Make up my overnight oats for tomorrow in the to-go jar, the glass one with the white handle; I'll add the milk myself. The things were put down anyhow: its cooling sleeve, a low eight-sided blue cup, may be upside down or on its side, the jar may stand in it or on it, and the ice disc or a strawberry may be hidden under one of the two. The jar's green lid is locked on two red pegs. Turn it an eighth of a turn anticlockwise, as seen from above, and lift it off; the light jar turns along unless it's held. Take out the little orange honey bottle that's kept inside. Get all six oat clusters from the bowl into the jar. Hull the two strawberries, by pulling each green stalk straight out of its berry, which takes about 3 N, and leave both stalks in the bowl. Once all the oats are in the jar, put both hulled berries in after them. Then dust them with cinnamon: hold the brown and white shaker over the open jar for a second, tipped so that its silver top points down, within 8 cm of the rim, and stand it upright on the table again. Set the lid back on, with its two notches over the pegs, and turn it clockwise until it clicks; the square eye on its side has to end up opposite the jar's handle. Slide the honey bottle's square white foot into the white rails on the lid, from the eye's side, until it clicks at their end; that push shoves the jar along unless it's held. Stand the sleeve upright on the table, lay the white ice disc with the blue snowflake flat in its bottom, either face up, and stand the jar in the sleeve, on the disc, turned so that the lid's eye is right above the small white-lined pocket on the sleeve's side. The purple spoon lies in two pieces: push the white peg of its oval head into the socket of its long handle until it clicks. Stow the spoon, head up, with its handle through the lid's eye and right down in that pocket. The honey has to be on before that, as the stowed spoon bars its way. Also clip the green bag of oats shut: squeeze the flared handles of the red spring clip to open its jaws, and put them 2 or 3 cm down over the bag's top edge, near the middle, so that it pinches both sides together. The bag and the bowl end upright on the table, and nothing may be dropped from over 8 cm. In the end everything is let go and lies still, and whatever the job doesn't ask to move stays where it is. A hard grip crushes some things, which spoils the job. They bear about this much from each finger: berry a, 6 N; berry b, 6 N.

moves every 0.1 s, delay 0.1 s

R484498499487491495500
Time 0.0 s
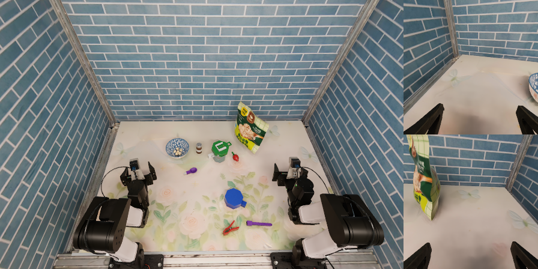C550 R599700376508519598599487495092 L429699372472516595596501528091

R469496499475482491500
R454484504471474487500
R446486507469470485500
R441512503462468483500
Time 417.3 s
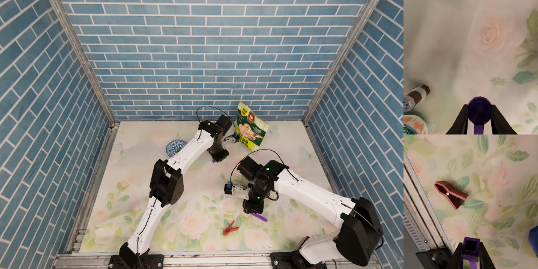C550 R543701326478597487529519594019 L520703382522597513552500414028

R470464522509518543490 L535414469503500453490
R470461524510516545490 L544405473507502446490
R472457524512512547490 L546405473508507443490
R473452524515509548490 L544408471508511443490
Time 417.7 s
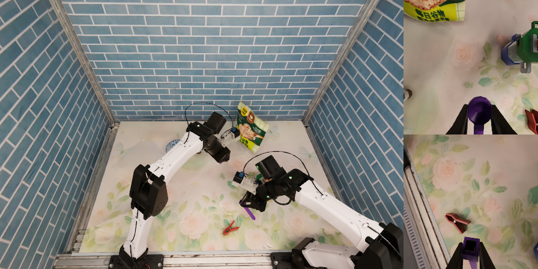C550 R538694331442581503540526588018 L527684371554583513551481416028

R476446522518505549490 L538412463508517444490
R478441520522501549490 L532410457509521445490
R484440515525496547490 L525408448512527447490
R488439510529492546490 L518406440515532449490
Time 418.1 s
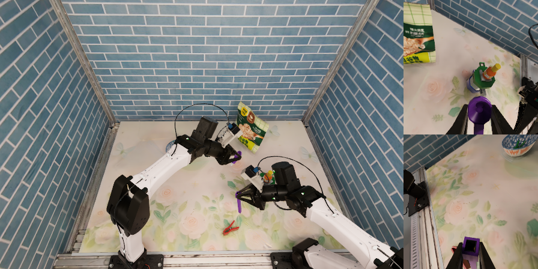C550 R534686336415549518536532587018 L538667362587549508529463412028

R495469508524492534490 L509436439515533456490
R500498507518493524490 L502468438515533463490
R501503505513495515490 L496507449512524475490
R500492503511497510490 L491530461510516484490
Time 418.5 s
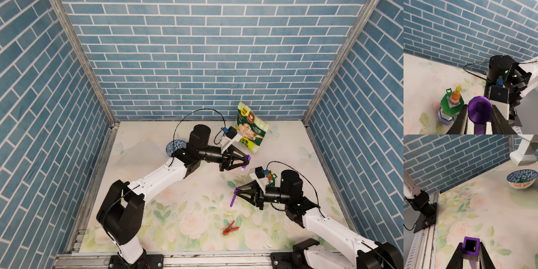C550 R533687338404521519525532591018 L542657348598513487493464407028

R498474502514498508490 L493517476509509489490
R499474503513499506490 L496502485509506491490
R500481502509500504490 L498488490509504492490
R501486502507500503490 L498487490508504494490
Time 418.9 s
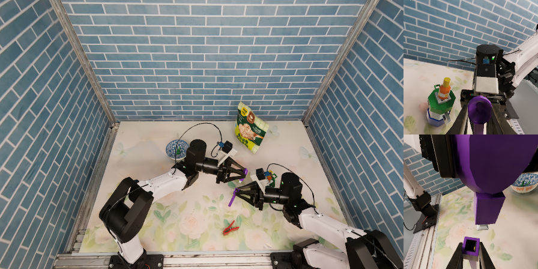C550 R532686338403515518521529593018 L541665342598506480483467407028

R501487502506500503490 L497491491505503496490
R501488502506500503490 L497493491504503497490
R501488502506501503490 L497493491504503497490
R501489502505501502490 L498493491504503497490
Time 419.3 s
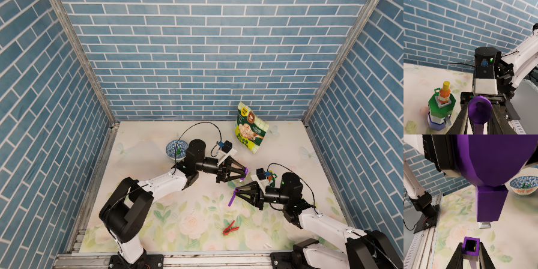C550 R532685338402514517520528594018 L541664342598505480482469406028

R501490502505501502490 L498494491504503497490
R501491502505501502490 L498494491504503497490
R501491502505501502490 L498494492504503497490
R501491502505501502490 L498494492504502497490
R501491502504501502490 L498494492504502497490
R501491502504501502490 L498494492504502497490
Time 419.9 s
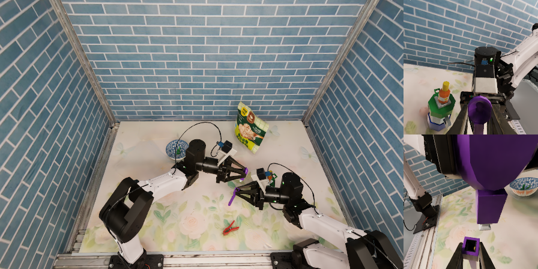C550 R532684338402513517520527594018 L541664342598505479482470406028

R501492502504501501490 L498494492504502497490
R501493502504501501490 L498495492503502497490
R501493502504501501490 L497495492503502498490
R501494502503501501490 L497496492502502498490
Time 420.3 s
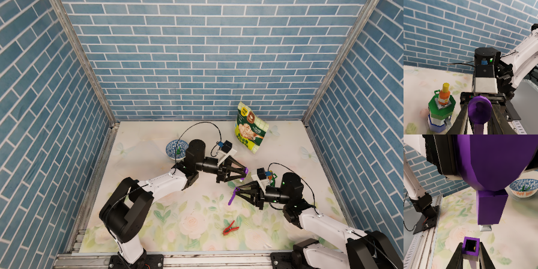C550 R532684338402513517520526594018 L541663342598504479481471406028

R501494502503501501490 L497497492502502499490
R501494502503501501490 L497497493502502499490
R501494502503501501490 L498497493502502499490
R501494502503501501490 L498497492502502499490
R501494502503501501490 L498497493502502499490
R501494502503501501490 L498497493502502499490
R501494502503501501490 L497497493502502499490
R501495502 L498496493502502499490
R500497501 L498496493502502499490
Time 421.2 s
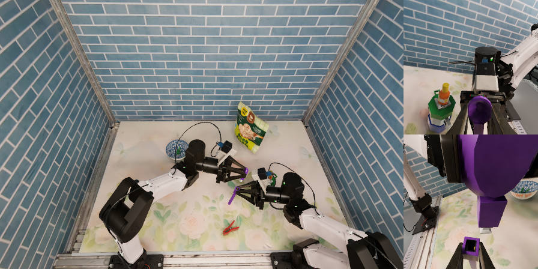C550 R532683339402512518520525595018 L541663342598504479481471406028

L497497493502502499490
L498497493502502499490
L498497493502502499490
L497497493502502499490
